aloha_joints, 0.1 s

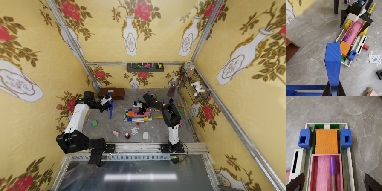R joints 30 114 78 -28 -37 -51, 347 6 92, 3 70 -71, 100 -1 2, 93. L joints 11 78 74 -67 44 61, 293 245 253, 38 -63 -67, -85 -52 0, 10. Camera -134 -53 893, 65 0 -76, 0 -100 -1
[0.190, 1.355, 1.297, -1.164, 0.764, 1.067, 0.10, 0.515, 1.985, 1.360, -0.487, -0.645, -0.896, 1.00]

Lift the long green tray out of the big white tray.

[0.190, 1.355, 1.297, -1.164, 0.764, 1.067, 0.00, 0.542, 2.008, 1.345, -0.494, -0.628, -0.904, 0.99]
